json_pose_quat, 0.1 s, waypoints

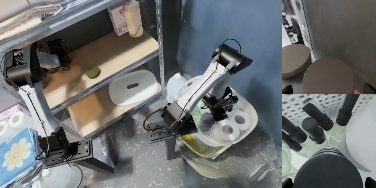R 107 -547 126, -1 -42 -91, -100 0 1, 95. L 537 360 431, 49 83 -27, 86 -51 -2, 94. Camera -242 -147 1046, 54 1 -84, -19 -97 -14
{"right": {"position": [0.107, -0.547, 0.126], "rotation": [0.155, 0.692, -0.689, 0.150], "gripper": 0.095}, "left": {"position": [0.537, 0.360, 0.431], "rotation": [0.304, -0.697, -0.390, -0.520], "gripper": 0.094}}

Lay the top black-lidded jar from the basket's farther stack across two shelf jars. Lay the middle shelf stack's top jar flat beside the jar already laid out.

{"right": {"position": [0.107, -0.548, 0.124]}, "left": {"position": [0.537, 0.359, 0.431], "rotation": [0.300, -0.701, -0.385, -0.520]}}
